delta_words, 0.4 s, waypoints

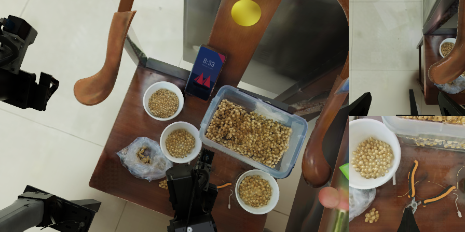R 56 795 27, 15 89 43, 95 -1 -32, 0. L -281 564 221, 16 87 46, 94 0 -34, 92. Camera 871, 0 97 24, 100 0 0

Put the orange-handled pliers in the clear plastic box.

R right 10 down 31 near 8 tipnear 3 ccw 1 open 22
